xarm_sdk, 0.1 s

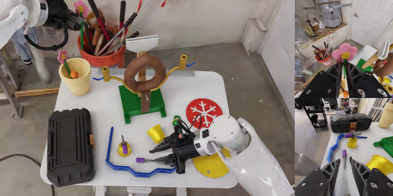R 340 -61 41, 0 77 -64, 100 -1 -1, 25. L 632 153 334, 59 -49 -65, -64 -77 0, 8. Camera 7 -15 868, 56 -3 -83, -1 -100 3
right.set_servo_cartesian([340.0, -61.3, 41.5, -179.5, -50.5, 89.0])
right.set_gripper_position(245)
left.set_servo_cartesian([631.5, 153.0, 333.9, 180.0, -49.5, -39.6])
left.set_gripper_position(82)

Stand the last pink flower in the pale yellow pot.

right.set_servo_cartesian([340.0, -61.2, 41.5, -179.6, -50.5, 89.1])
left.set_servo_cartesian([636.1, 160.4, 312.1, 179.6, -48.7, -39.4])
left.set_gripper_position(19)
